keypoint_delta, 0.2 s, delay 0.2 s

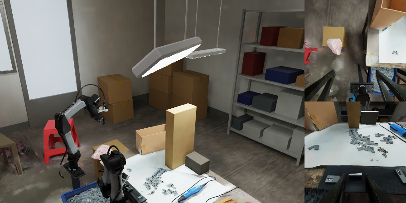R -152 1063 1221, 71 36 61, 65 0 -76, 45. L -417 793 1673, 34 89 30, 65 1 -76, 93. Camera 1089, 0 35 94, 100 0 0

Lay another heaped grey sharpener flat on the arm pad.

R504466506492523494492523494 L500500500
